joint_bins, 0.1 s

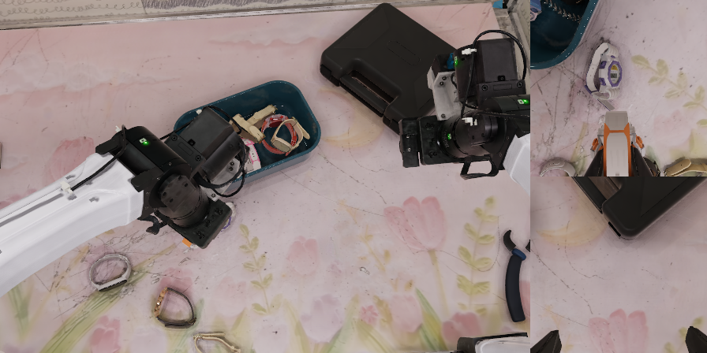R joints 2 80 63 -48 0 0, 328 -291 152, 41 2 -91, 4 -100 0, 88. L joints -46 97 75 -60 -2 -5, 238 68 117, 11 -9 -99, -65 -76 0, 15. Camera -20 -24 813, 42 -1 -91, -6 -100 -2

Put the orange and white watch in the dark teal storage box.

128 128 128 128 128 128 255 136 143 149 121 130 138 30
